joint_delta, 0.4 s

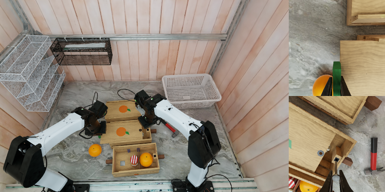R joints 37 101 87 -66 1 3, 292 -89 135, 14 9 -99, 56 -83 0, 12. L joints -28 88 64 -57 -5 -32, 270 177 93, 18 1 -98, 7 -100 0, 11. Camera -119 -62 882, 63 -1 -77, -2 -100 0

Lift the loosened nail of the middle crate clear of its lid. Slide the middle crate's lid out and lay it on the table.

R500499490507501501493 L502500500500502502494
